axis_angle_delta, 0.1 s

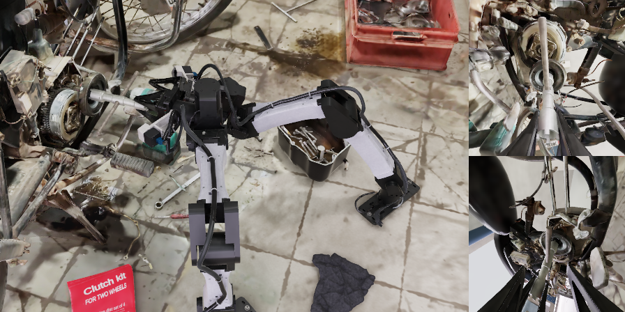R 455 157 379, 63 68 37, 30 22 -93, 59. L 416 208 396, 84 55 -1, 6 -6 100, 24. Camera -414 596 1261, 50 -40 -76, -63 -78 0

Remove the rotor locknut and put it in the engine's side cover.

right position: 1.7 1.5 0.4; rotation: 0.52 0.31 -0.79 5.6; gripper: 6.0
left position: 0.2 0.1 -0.1; rotation: -0.61 -0.35 -0.71 0.1; gripper: 0.0
